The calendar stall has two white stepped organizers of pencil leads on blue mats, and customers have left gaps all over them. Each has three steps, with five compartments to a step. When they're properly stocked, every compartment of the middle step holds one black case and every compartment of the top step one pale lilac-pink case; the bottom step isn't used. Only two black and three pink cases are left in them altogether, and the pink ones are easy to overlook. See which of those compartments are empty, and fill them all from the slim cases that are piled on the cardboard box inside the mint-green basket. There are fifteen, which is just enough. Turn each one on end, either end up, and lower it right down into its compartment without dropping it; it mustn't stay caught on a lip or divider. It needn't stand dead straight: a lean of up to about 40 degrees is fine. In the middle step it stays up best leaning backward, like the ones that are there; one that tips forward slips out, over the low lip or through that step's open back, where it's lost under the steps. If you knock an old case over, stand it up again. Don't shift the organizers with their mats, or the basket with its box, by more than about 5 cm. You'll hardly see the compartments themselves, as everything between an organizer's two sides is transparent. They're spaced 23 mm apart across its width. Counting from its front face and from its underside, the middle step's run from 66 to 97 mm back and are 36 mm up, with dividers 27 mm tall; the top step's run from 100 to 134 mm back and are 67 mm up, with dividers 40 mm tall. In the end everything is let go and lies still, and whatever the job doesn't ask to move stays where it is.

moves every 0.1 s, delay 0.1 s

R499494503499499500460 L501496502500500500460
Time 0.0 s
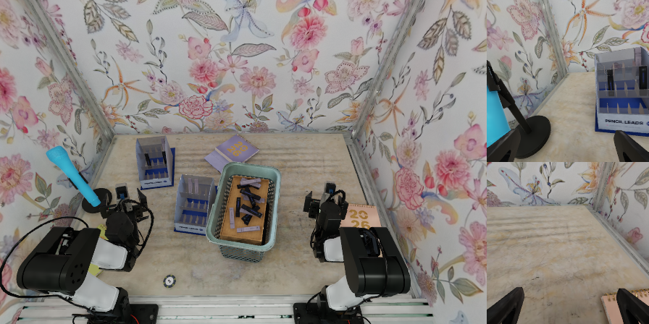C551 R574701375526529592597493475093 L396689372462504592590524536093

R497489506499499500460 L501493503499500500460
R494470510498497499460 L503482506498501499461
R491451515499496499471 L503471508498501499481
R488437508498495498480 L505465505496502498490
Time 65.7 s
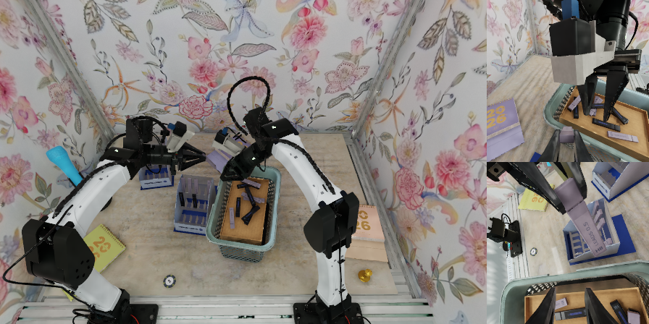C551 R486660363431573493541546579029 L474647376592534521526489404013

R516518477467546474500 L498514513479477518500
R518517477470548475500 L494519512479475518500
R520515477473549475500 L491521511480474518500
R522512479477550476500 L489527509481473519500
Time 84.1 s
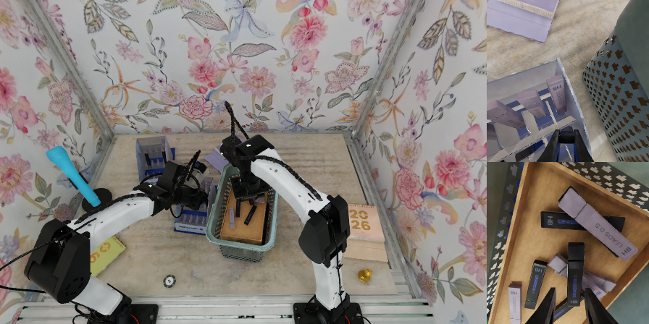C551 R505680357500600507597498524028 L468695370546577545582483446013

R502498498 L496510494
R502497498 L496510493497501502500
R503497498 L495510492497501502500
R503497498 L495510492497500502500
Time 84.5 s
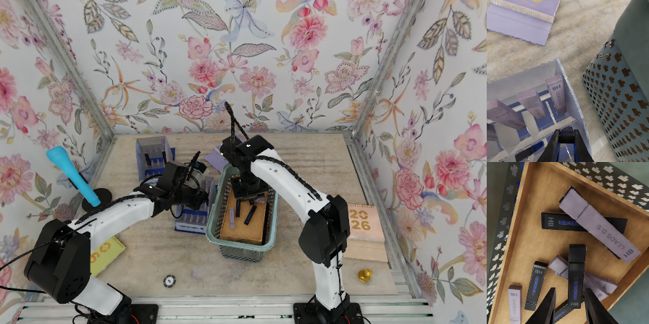C551 R505680357500600506597499524028 L468695371546576546582483445013

R502497498 L495510492497500502500
R501496498 L495510492497500502500
R501496499 L495510492496500502500
R501496499 L496509493496500502500
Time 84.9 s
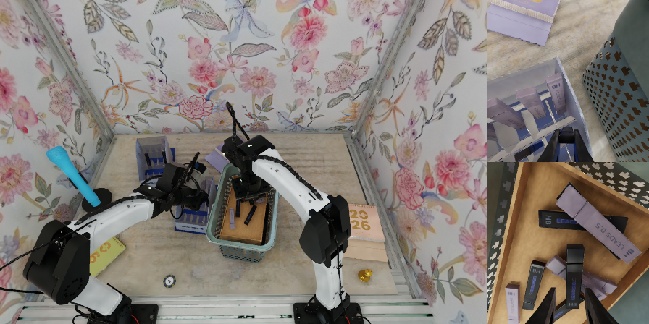C551 R505680356499600505597500524028 L468695370547575546582483445013

R501497500 L496508494496500502500
L496508494496500503500
L496508494497500502500
L497505497
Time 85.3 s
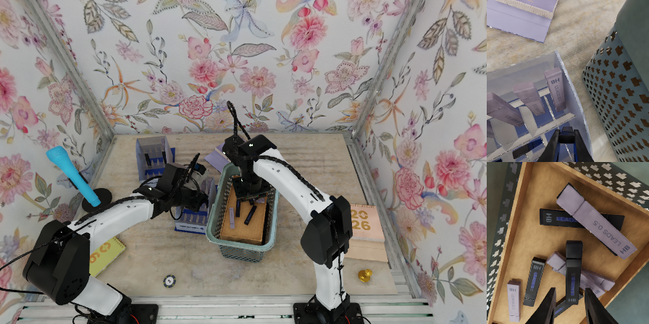C551 R506680356498600506597500524028 L467698368545578544582482446013

L500499502
L501498502
L501498502
L501498502
L501498502
L501498502
L501498502
L501498502
L501498502
L501498502
R499500500500500500480 L501498502500500500514
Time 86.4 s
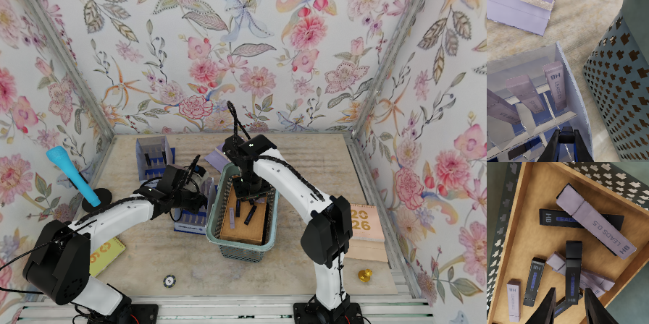C551 R506680356498600506597500524028 L467698368545578543582483445013

R499500500500500500480 L501498501500500500507
R500500500500500500491 L501497502
L503491505503500498500
L503489506504500498500
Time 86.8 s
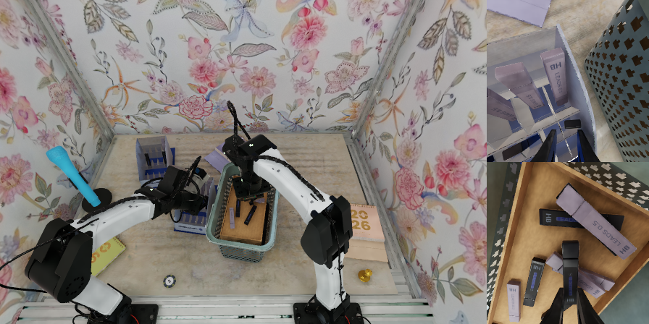C551 R506680356498600506597500524013 L466700367544580541582482446020

L503489506504500498500
L503490505504500498500
R499496500 L502490503503500498500
R499493500500500501505 L501490502
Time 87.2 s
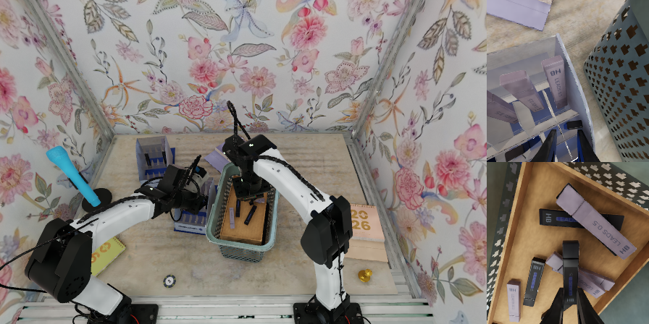C551 R506680356498600506597500524013 L467699368545579542582483446020

R498477502504500504500 L501484500
R497463502507499507500 L500478498
R491458504509492512500 L497466493
R486457504509485517500 L494458490
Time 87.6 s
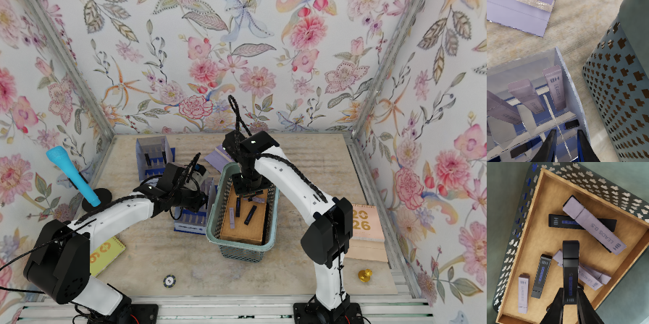C551 R504672358492599512597505526013 L467694368545578544582483445020

R477472507507474521500 L494454487500503499500
R468487511505465523500 L495456485499506498500
R460495516508458526500 L500466488499514494515
R456498518510454528500 L505474491499520490515
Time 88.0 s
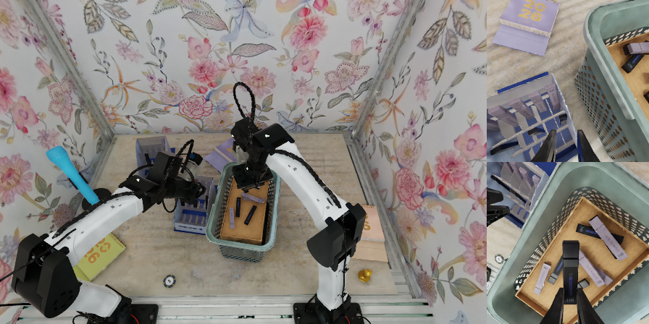C551 R499664360469594512584521550013 L467677368550573546579483441026

R456499519514453529500 L509477495502526486508
R456499520517453530500 L514475496506530484500
R459497519522453531500 L515474498509532482500
R462494519525454532500 L515471498512533480500
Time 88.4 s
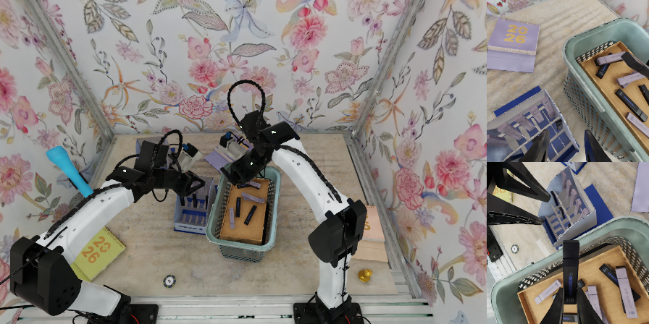C551 R490662365441581506548530582012 L468669370568564537561478424034

R468490518528457533500 L511465499516533479500
R472487517530459533500 L508459498519532477500
R478490512526467528500 L503457496522531476500
R482492508521474523500 L500457494523531476500
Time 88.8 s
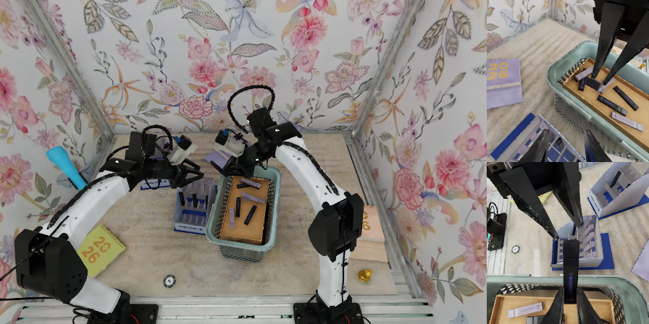C551 R484658370420560499508513599012 L468659372586544526536484408034

R486497504513483516500 L504465493520527479500
R489501502507489510500 L508471493517523482500
R492506502502493506500 L519484492511516487500
R494508502499495504500 L525493494506511491500
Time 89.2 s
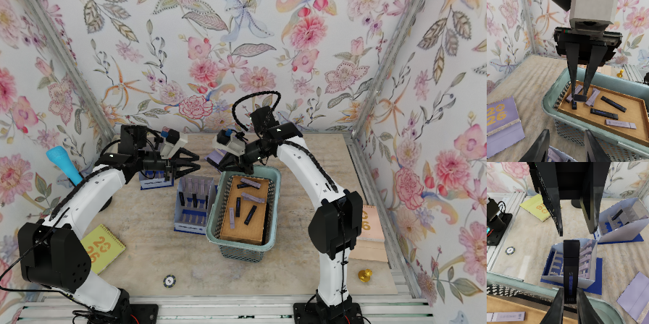C551 R482655371415552496495500600013 L469650373596525514515498401034

R494510503498497503500 L524499496502507494500
R495510503498497503500 L522507495497506496500
R496509503498498502500 L512510497495504498500
R498506501 L506512498494502499500
